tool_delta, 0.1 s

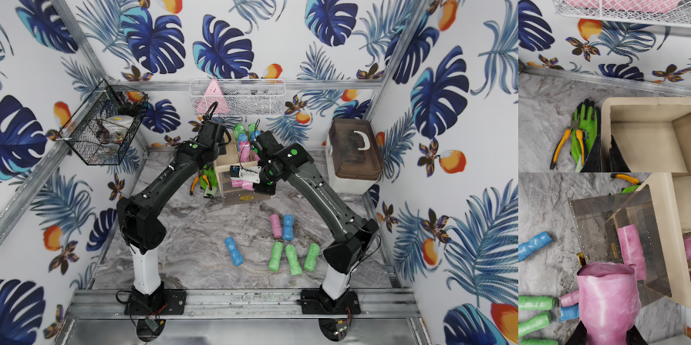R -9 604 428, -36 89 30, 11 -28 96, 26. L -190 612 635, -16 57 81, 98 1 19, 8. Camera 886, 0 78 62, 100 0 0

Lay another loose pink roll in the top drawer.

R517507503503503486474 L500498502500499501492
